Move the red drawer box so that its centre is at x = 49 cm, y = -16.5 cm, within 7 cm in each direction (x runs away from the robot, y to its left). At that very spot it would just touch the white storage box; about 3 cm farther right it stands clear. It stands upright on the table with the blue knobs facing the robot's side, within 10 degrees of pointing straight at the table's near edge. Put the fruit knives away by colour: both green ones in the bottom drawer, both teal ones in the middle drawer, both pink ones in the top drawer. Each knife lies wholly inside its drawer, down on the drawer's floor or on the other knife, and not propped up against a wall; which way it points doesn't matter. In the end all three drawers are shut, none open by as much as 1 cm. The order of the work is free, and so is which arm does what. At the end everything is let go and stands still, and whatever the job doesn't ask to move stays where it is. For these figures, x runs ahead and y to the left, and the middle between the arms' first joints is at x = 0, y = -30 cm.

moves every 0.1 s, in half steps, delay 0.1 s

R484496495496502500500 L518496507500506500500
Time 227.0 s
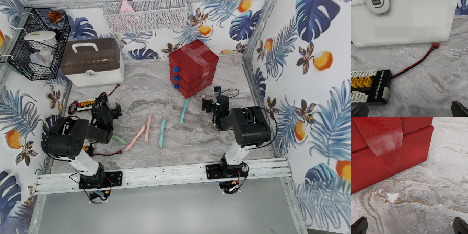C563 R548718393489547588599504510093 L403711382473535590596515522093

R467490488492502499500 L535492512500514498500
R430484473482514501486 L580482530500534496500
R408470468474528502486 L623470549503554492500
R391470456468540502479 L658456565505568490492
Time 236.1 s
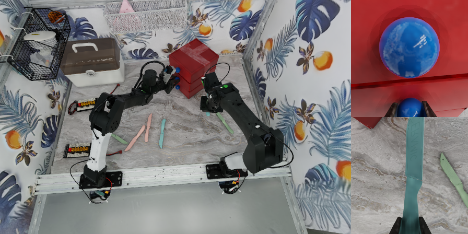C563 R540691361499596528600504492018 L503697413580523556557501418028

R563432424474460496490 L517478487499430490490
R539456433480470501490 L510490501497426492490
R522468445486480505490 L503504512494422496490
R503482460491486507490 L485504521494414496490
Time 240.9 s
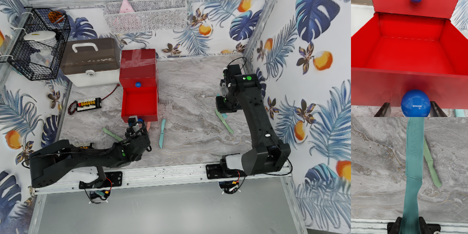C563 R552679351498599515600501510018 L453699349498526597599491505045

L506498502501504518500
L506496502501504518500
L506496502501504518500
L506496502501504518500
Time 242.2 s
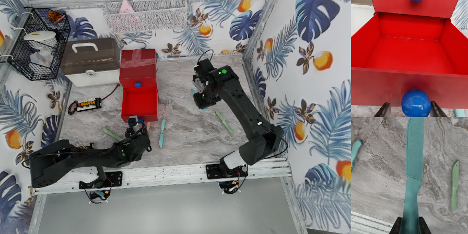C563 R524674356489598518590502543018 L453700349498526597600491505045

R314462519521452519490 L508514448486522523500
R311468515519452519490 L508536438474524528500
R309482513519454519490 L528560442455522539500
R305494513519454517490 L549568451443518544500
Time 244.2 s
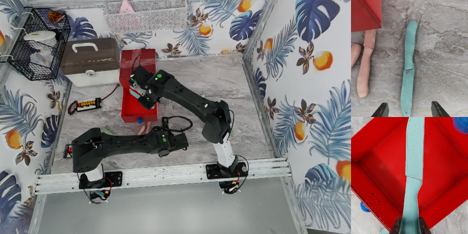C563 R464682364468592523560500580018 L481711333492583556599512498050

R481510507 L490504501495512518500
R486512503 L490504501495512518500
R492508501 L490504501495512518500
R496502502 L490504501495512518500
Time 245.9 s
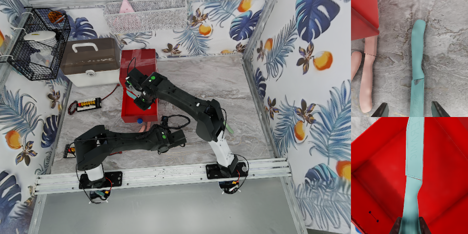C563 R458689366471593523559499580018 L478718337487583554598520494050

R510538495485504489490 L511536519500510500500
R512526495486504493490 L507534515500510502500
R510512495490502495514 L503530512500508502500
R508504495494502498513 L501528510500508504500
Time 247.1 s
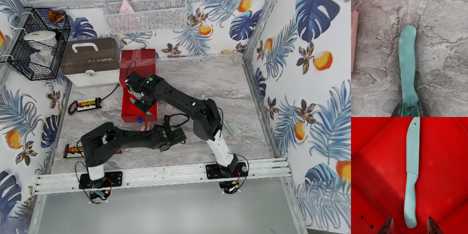C563 R461691365474594521564500577037 L481725343492582556598516492019

R686460503484604505507 L483514491495502510483
R692488505480614501507 L483514491495502510490
R689508499480618499506 L483512491495502510490
R687512491480618499500 L485512491495502510490
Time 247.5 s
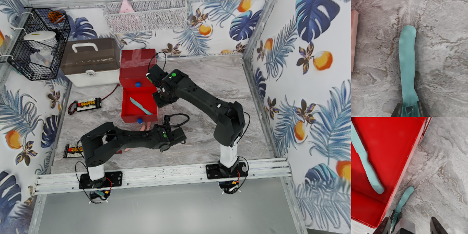C563 R486685366483595526592506539044 L481725343492582556598516492018

R675510488484614501500 L487492491493504510490
R665508487488608503500 L491472489493508510490
R639508484490592501500 L501418488492524505490
R622508482492578501500 L515368491492538497490
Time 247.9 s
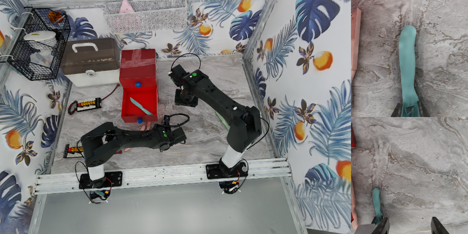C563 R511688366497597524599507484045 L480724342489583554598519491018

R587502484494554500500 L516320505493552489490
R567498483496538500500 L509300519493560485490
R543492483498522500500 L475320538491564489490
R531492482498514498500 L449346549488568495490
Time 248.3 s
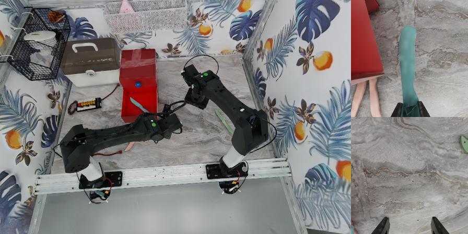C563 R522690366502598521591507459045 L482698345507585552596510472018

R523490484498508498500 L417386564488566499490
R521490483498506498500 L405410572490566497490
R521490483498506498500 L403446571492564497490
R521490483498506498500 L411466570496560494490
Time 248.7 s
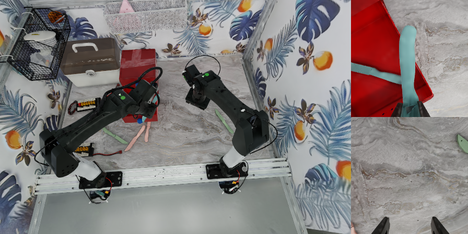C563 R523690366502598521590507457045 L465681360518588543589504455018

R521490483498506498500 L436488554500556494490
R521490483498506498500 L457506547503550492490
R521490483 L488518529502542494490
R521492483 L509518517504534494490
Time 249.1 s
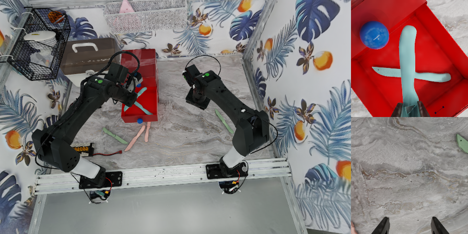C563 R523690366502598522589508456045 L448680370525590536582500442018

R519494485 L521506509509528493490
R519496485 L522500508509520493490
R517496485 L520496507509516493490
R517496487 L515496509508512495490
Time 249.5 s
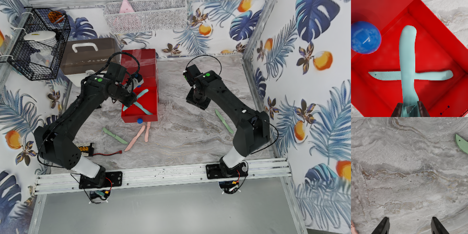C563 R524689366502598522589508455045 L449683370529590532576499435018

R517496487 L513496509508510495490
R517496485 L513496509508510495490
R517496485 L513496509508510495490
R517496485 L513496509508508495490
R517496487 L511496509508508495490
R517496487 L511496509508508495490
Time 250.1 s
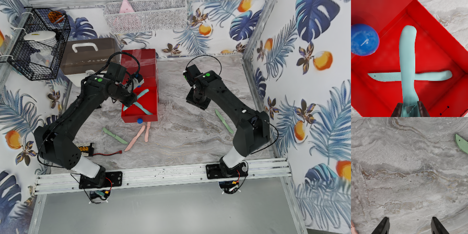C563 R524690366502598521589508455045 L449682370529590532575499434018

R515496489 L511496509508508495490
R513496491 L511496509508508495490
R513496491 L511494509508508495490
R511496491 L513494509508508495490
R511496491 L511494509508508495490
R511496491 L511494509508508495490
R511496493 L513494509508508495490
R511496493 L513494509508508495490
R511496493 L511494509508508495490
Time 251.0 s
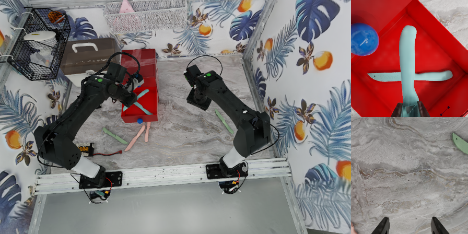C563 R525689365503598521589507455045 L449683370529590532575499434018

R508498495 L511494509508508495490
R508498495 L511494509508508495490
R508498497 L513494509508508495490
R508498497 L513494509508508495490
R508498497 L512494507506508496490
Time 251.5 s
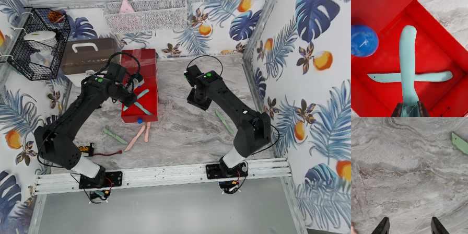C563 R525689365503598521589507455045 L449683371530590533575499434018

R508498495 L510494505506506496490
R508498497 L510494505506506496490
R506498496 L510494505506506496490
R506500496 L510494505506506496490
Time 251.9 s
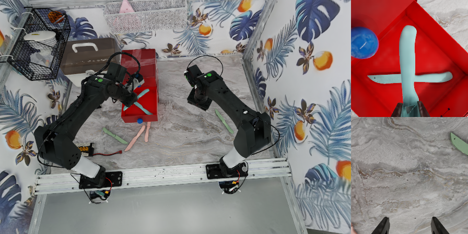C563 R525689365503598521589507454045 L450683371530589533575499434018

R504500496 L508494505506506496490
R504500496 L508494505506506496490
R504498498 L508494503504506496490
R504498498 L508494503504504496490
R504498498 L506494502504504498490
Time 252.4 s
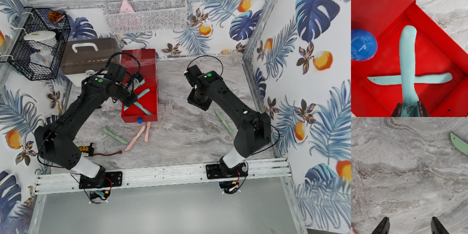C563 R525689364503598521589507454045 L450683371531589533574499433018

R504498498 L506494502504504498490
R504498498 L506494502504504498490
R504498498 L506494502504504498490
R504498498 L506494502504504498490
L506494502504504498490
L506494502
L504494502
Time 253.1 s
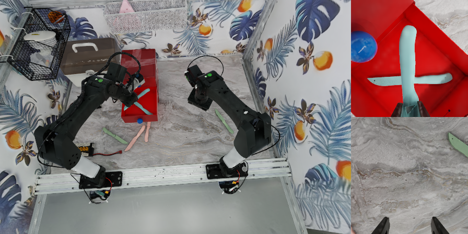C563 R526689364504598520589506454045 L450683371531589533573500432018

L504496500
L502496500
L502496500
L510508505502508496490
L515520509502514494490
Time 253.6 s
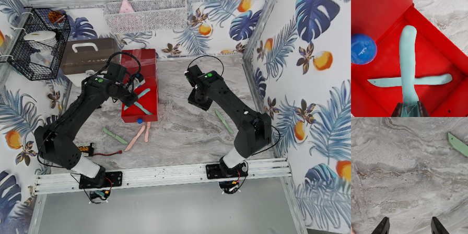C563 R526689364504598520589506454045 L451682371532589534573500431018

L515538511502514496490
L511554511500510496490
L507564509500506498490
L505564508
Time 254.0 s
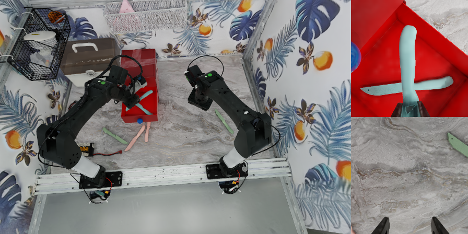C563 R526689364504598520589506454045 L452688372535588532569499427018

L505550510
L507538515
L505522514504500498514
L503512512502500498513
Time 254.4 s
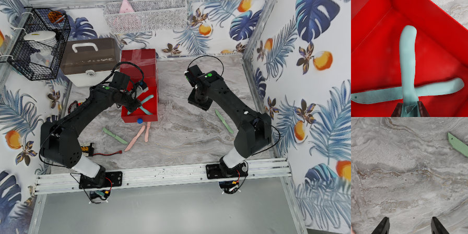C563 R526689364504598520589506454045 L452696372536588532568499427019

L501508508502500500519
L500510504500500500508
L498492502
L496474498
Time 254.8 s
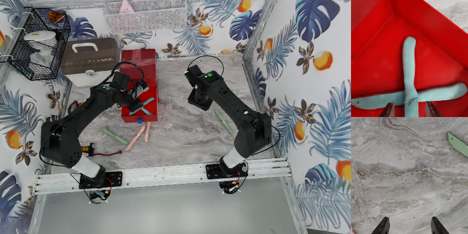C563 R526689364504598520589506454045 L453696373536587534568500427038

L495428490498496502500
L493382481500492500500
L475390430506470500492
L457416375508448501492
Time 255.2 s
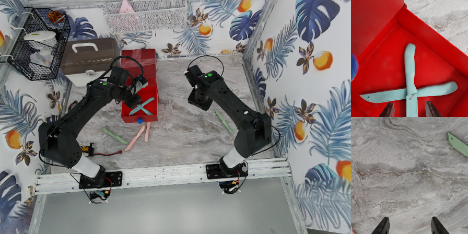C563 R526689364504598520589506454046 L453686373537586536569501428036

L441484340510428497485
L439536345515414491489
L444594404515410487487
L459614461521412481492
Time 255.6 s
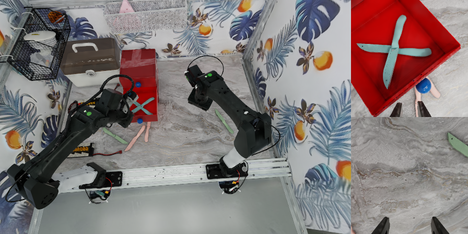C563 R526689364504598520589506454046 L447683346528583549584503446018

L474584532525422482494
L483546573527434482500
L493494604533452482500
L495480606533468484500
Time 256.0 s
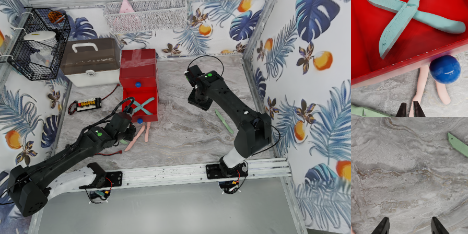C563 R526689364504598520589506454046 L443701344515580559597502474011

L491478608539478489500
L490480610545482491500
L490478618551484493500
L490472622555486494500
